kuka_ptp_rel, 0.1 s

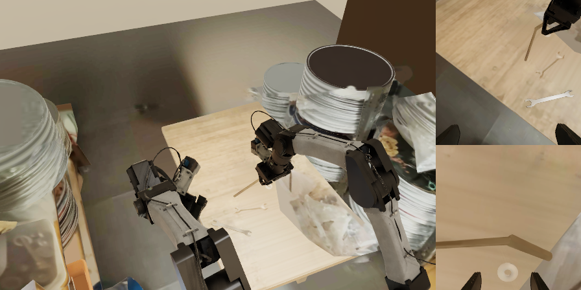R joints 16 131 106 -51 1 3, 484 -97 32, 25 5 -97, 22 -98 0, 47. L joints 10 98 74 -38 42 50, 412 186 158, 46 -60 -66, -79 -62 1, 91. Camera -154 320 933, 66 -25 -71, -35 -94 1

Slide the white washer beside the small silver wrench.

R: PTP_REL {A1 0.00, A2 0.26, A3 -0.20, A4 0.35, A5 0.00, A6 0.00}
R: GRIP(46.5)
L: GRIP(92.2)
